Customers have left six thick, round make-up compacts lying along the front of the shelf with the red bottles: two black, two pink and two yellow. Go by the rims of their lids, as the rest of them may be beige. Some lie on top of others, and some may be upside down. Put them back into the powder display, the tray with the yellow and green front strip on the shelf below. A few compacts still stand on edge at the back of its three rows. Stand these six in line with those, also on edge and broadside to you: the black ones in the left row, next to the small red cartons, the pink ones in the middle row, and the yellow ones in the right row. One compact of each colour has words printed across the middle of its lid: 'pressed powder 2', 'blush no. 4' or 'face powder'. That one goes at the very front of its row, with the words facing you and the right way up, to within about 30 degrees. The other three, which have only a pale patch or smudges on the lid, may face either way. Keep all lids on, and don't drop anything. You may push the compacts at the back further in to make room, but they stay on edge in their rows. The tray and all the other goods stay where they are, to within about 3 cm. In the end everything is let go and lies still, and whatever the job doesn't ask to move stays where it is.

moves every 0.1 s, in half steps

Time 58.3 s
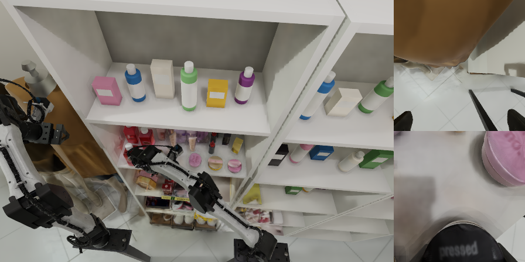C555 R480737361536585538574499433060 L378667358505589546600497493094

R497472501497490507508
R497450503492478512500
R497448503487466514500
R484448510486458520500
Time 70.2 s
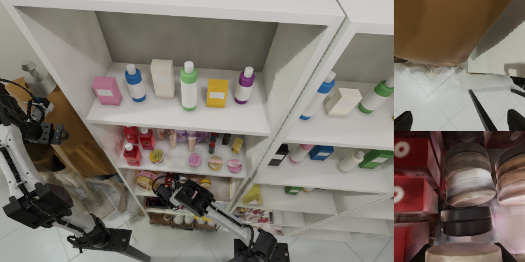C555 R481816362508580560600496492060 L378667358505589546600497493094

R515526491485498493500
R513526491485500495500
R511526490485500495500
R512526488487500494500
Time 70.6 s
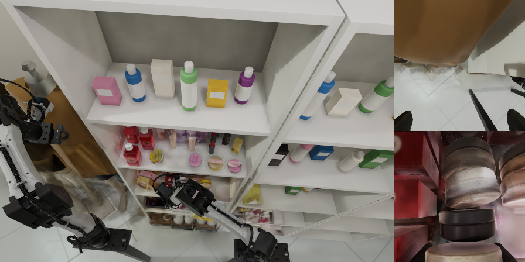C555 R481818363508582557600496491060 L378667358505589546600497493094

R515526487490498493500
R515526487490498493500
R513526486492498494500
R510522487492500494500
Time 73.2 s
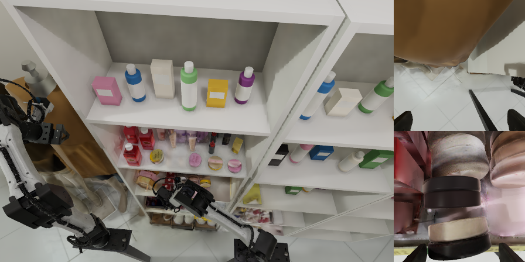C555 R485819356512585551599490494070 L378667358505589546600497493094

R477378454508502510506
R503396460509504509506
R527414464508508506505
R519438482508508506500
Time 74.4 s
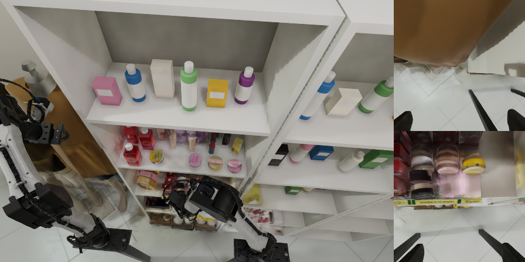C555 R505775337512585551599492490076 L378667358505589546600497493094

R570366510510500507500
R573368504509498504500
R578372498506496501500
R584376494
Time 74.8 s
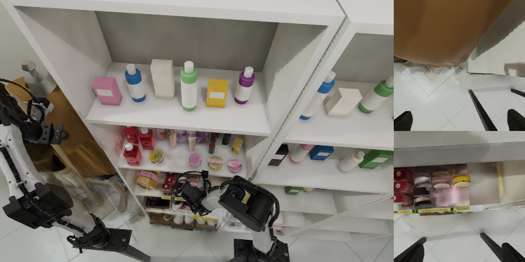C555 R517752339508583556599499486076 L378667358505589546600497493094

R588382489501494498500
R593386485499494497500
R595390484497494497500
R593394485498492495500
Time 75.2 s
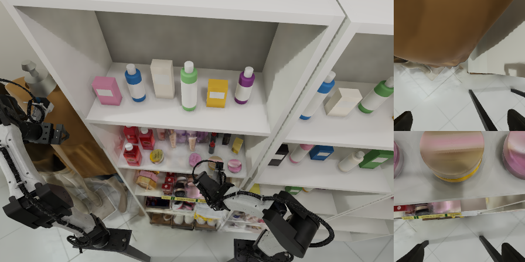C555 R530731341506581559599504484076 L378667358505589546600497493094

R587426502496492494500
R578458518494490493500
R564480529494490493500
R532486521497486497500
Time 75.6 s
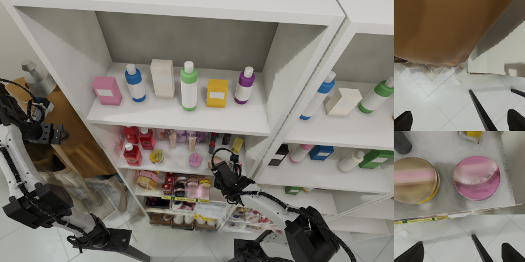C555 R543725344510582556598500482076 L378667358505589546600497493094

R510488526502484501500
R500490533503486503500
R503490543506490505500
R496490547508490506500
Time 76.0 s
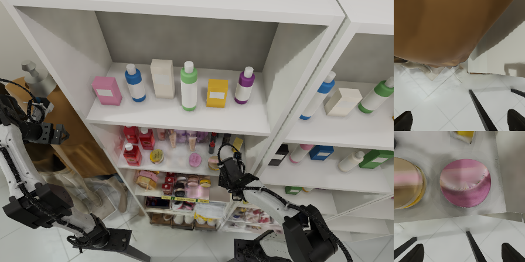C555 R548727346511585552599496484076 L378667358505589546600497493094

R490486546512490508500
R486482544514490508500
R485480544514492508500
R485480544514492508500
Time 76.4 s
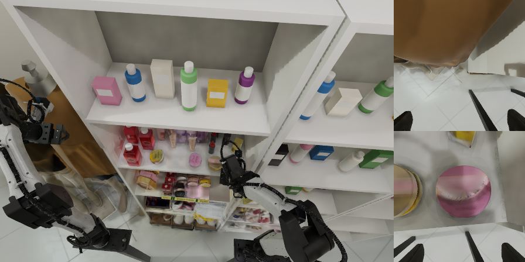C555 R549729349511585551599496486076 L378667358505589546600497493094

R487480543514494508500
R490482542516494509500
R488480536515494507500
R483478532515494507500
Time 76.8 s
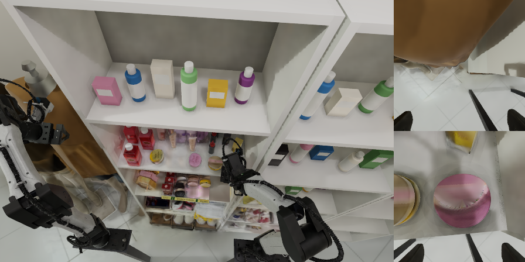C555 R550729351510585551599497486076 L378667358505589546600497493094

R483476528515494507500
R481474527515494507500
R482474525515494507500
R482476525514496508500
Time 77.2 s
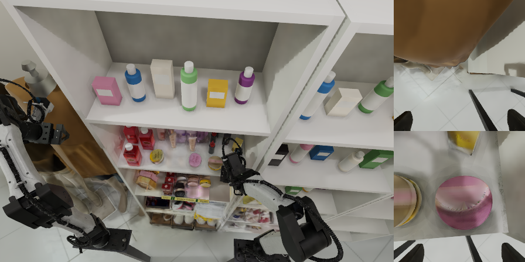C555 R549729352509585552599497487076 L378667358505589546600497493094

R486478522512496508500
R488480517510496507500
R493486510507498503500
R498490505
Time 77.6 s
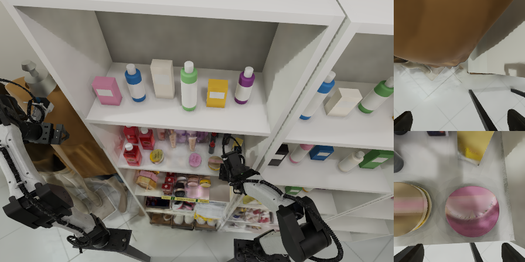C555 R548727355506583555599500489076 L378667358505589546600497493094

R499492502
R500494500
R501494498
hold
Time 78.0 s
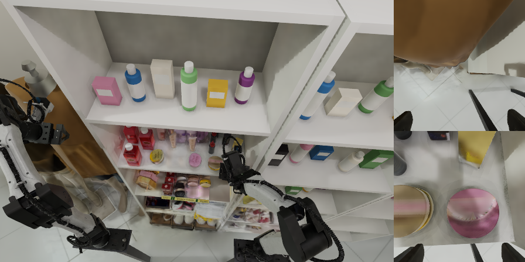C555 R547726355506582557599501489076 L378667358505589546600497493094

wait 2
R501502498
R501502498
R503504499
R503502499
R503502499
R501502498
R501502498
hold
R503502499
R510516516498504499500
R515526529498506499500
R518534537498508499500
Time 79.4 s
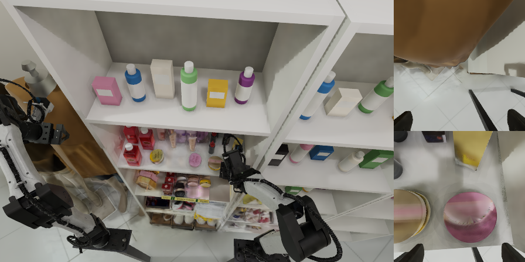C555 R549728357508583556599500486076 L378667358505589546600497493094

R512528532
R506522531
R503518532
R503520532
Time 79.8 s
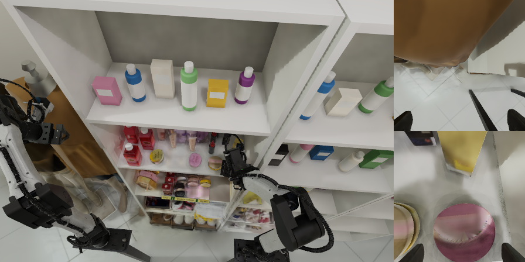C555 R551731360510583555599500483076 L378667358505589546600497493094

R501520527
R498518523
R496518523
R497522521
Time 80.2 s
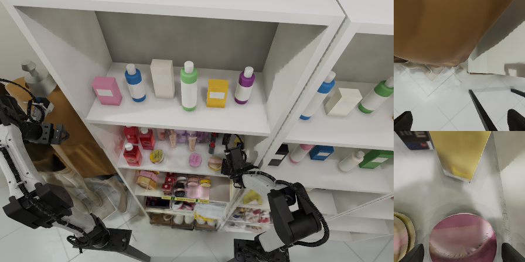C555 R552733363510582556599499483076 L378667358505589546600497493094

R498522519
R496518514
R495512511
R495510511
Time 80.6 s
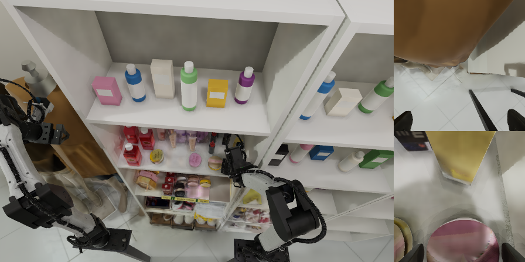C555 R552734364510582556599499483076 L378667358505589546600497493094

R496510509
R495512506
R496510505
R497506503
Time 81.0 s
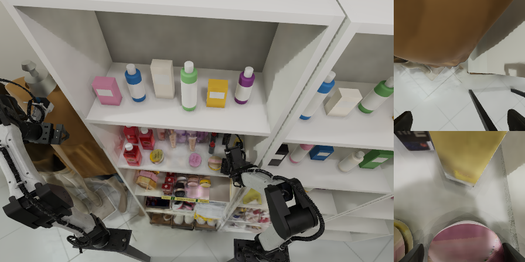C555 R551735364509582556599500485076 L378667358505589546600497493094

hold
hold
hold
hold
R501502498500500500495
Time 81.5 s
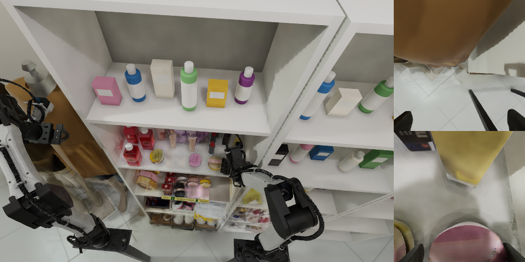C555 R551735365508582556599501485075 L378667358505589546600497493094

R501502498500500500495
R501502498500500500495
R501502498500500500495
R501502498500500500495
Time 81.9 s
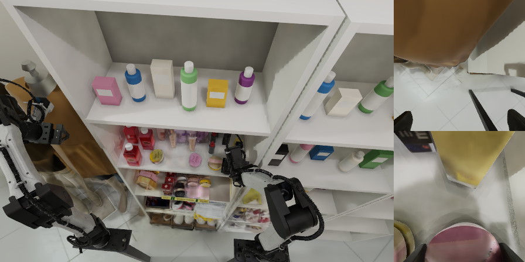C555 R551735365508582557599501485068 L378667358505589546600497493094

R502502496500500500495
R502502496500500500495
R502504496498500499495
R502504496498500499495
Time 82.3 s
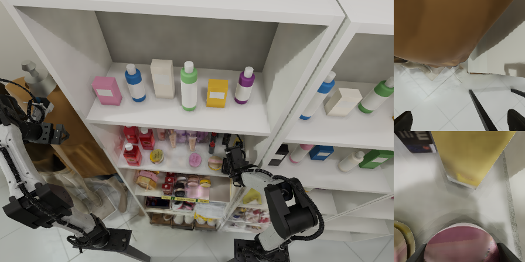C555 R551735365508582557599501485066 L378667358505589546600497493094

R502504496498500499495
R498478490500500500508
R492452483
R488430477502500501500
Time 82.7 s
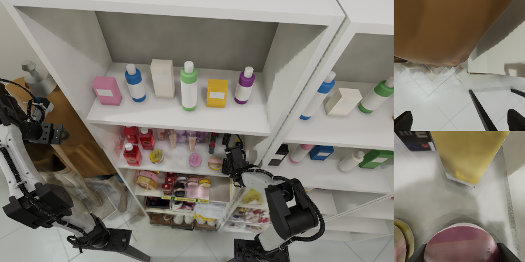C555 R551735365508582556599501485066 L378667358505589546600497493094

R487406476505500502500
R460398462505500502500
R438406443
R423442441496504498500
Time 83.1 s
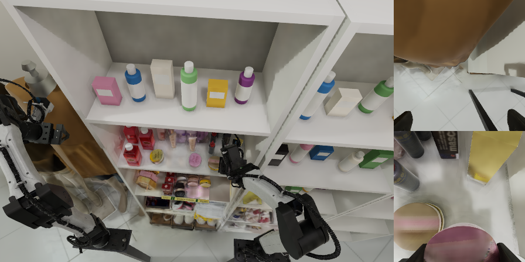C555 R543721359503581558600503491066 L378667358505589546600497493094

R428474450489508495500
R442492463488512492500
R440500477485512493500
R437500485485512493500
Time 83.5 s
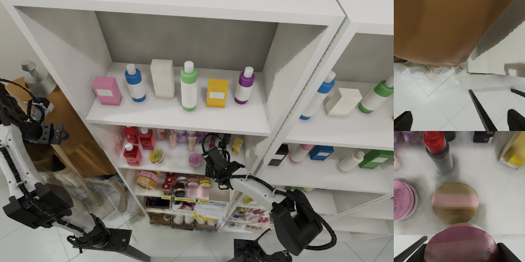C555 R529721355503585553600502492066 L378667358505589546600497493094

R433494492489510495500
R429492492489508495500
R431494488489508495500
R431496488487506494500
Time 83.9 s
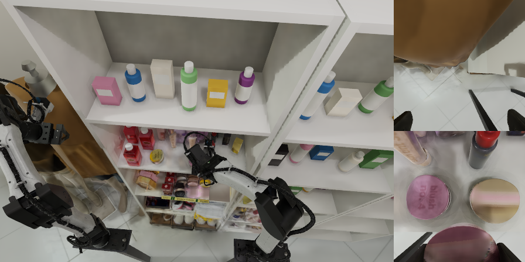C555 R515721356501587549600502493066 L378667358505589546600497493094

R431496487487506494500
R429496488487506494500
R431496487485504495500
R430500484485504495500
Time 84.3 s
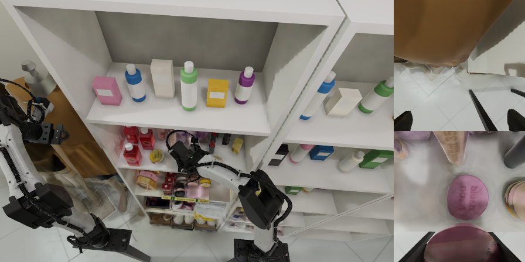C555 R501720358500589546600503493066 L378667358505589546600497493094

R432504480483502494500
R438508476483502494500
R460508473484502493500
R481520474486504492500
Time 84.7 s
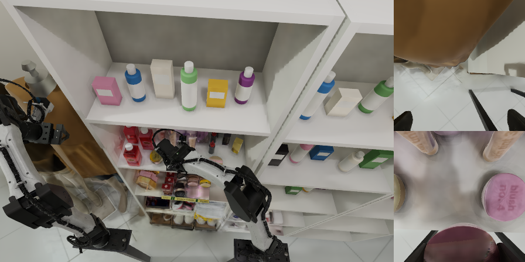C555 R490721359498591542600504495066 L378667358505589546600497493094

R493528477491504491500
R494532480493504492500
R490530482494504495500
R490526482494504495500
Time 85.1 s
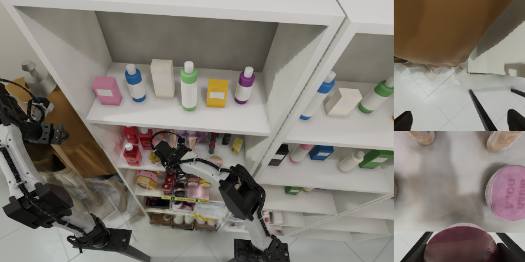C555 R489727358501592538600501494066 L378667358505589546600497493094

R489520486497504497500
R488516488
R484512491
R484512493
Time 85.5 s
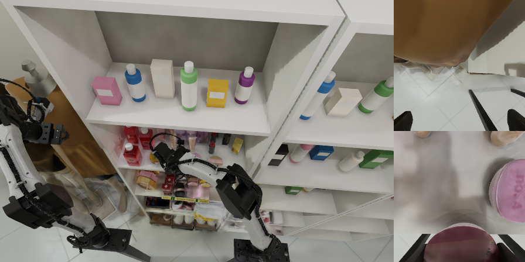C555 R489729357502593537600500494066 L378667358505589546600497493094

R484514491
R487508490
R489502491
R491498491
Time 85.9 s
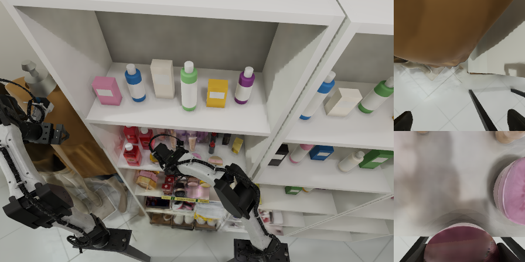C555 R488731357502593537600500494066 L378667358505589546600497493094

R492498490
R492498490
R493498490
R494498493
R500498496
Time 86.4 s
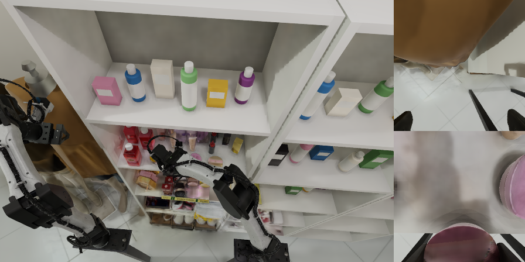C555 R486731356501593538600502493066 L378667358505589546600497493094

R505498498
R507500499
R507500499
R507500499
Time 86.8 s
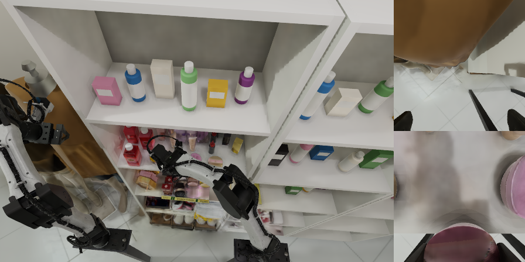C555 R486731356501593538600502492066 L378667358505589546600497493094

R507500499
R505500498
hold
hold
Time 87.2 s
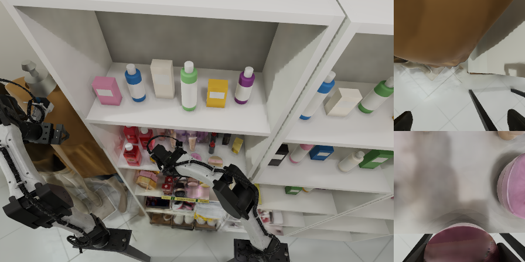C555 R487731356503593538600500492066 L378667358505589546600497493094

hold
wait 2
R505510504491500500500
R510520507483500499500
R507528499476500500500
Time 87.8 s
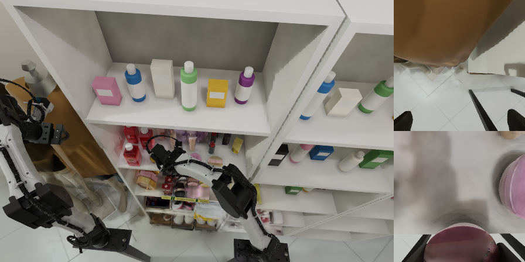C555 R486731356503593537600500492066 L378667358505589546600497493094

R508534488471500502500
R509534480468500503500
R507532475467498505500
R505542469472498503500
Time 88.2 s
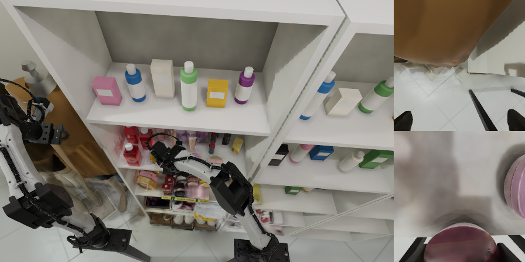C555 R486733357503596529600500491066 L378667358505589546600497493094

R505552465477496503500
R503560464478496501500
R504566462478496501500
R505574465478496501500
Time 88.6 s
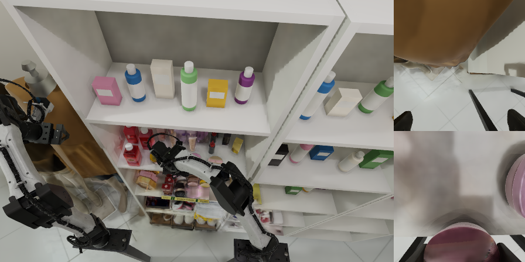C555 R486734356502596528600501491066 L378667358505589546600497493094

R507580466480496500500
R507580470480496500500
R507576475483498499500
R508582473483498499500
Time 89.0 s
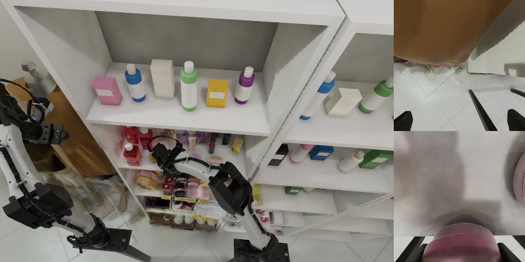C555 R486736355502597526600501492066 L378667358505589546600497493094

R508588473483498499500
R508592473483498499500
R508592473485498500500
R506576476488500501500
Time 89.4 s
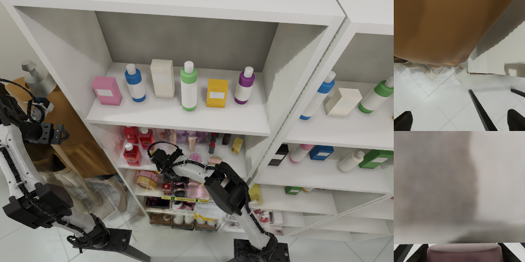C555 R486744351503598521600498494066 L378667358505589546600497493094

R500548485496500505500
R490514489502502510500
R486492487507502514500
R485490469515502511500
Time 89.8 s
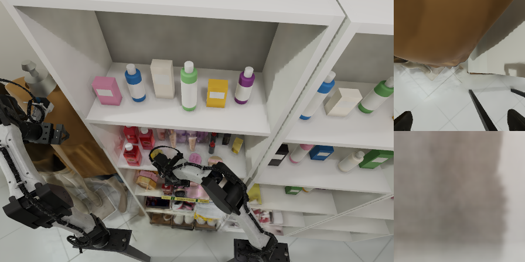C555 R487751348505598520600497493066 L378667358505589546600497493094

R485486456525502509500
R479480449539502511500
R475476449551502512500
R487500476547506517500
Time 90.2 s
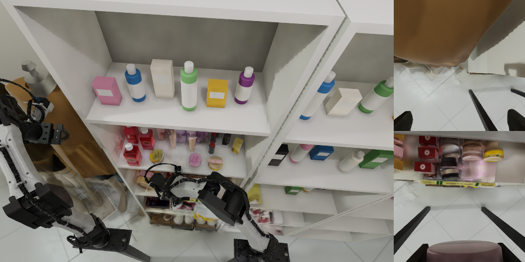C555 R487754337507595530600493497066 L378667358505589546600497493094

R497522501539510520500
R508540521532512521500
R513548530528512521500
R513562530528508521500
